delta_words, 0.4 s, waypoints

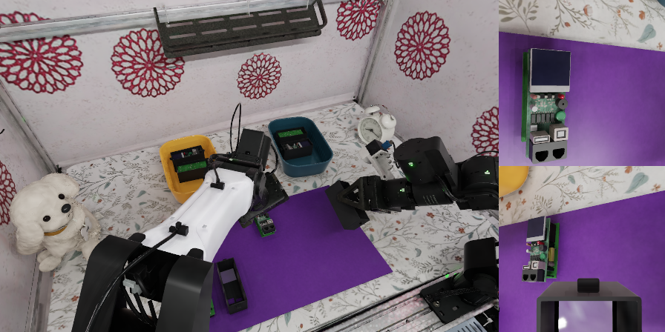R 220 499 413, -64 65 42, 77 55 32, 40. L 33 520 413, 25 85 47, 85 -42 32, 68. Camera 651, 0 69 72, 100 0 0

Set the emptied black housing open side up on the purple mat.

R right 50 down 78 near 23 tipaway 4 cw 1 tipright 30 close 40 L right 13 down 34 away 4 tipnear 9 cw 1 tipleft 25 open 1
